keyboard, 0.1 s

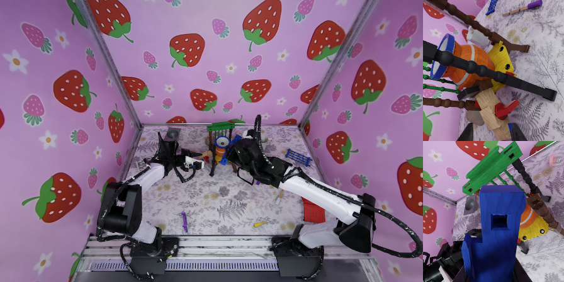R 76 587 440, -36 50 79, 78 62 -4, 33. L -66 718 484, 79 45 40, -9 75 -66, 36. Camera 882, -1 77 64, 100 1 0

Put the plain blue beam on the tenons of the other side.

R> a4 r5 w3 i1 e2 j4 x33
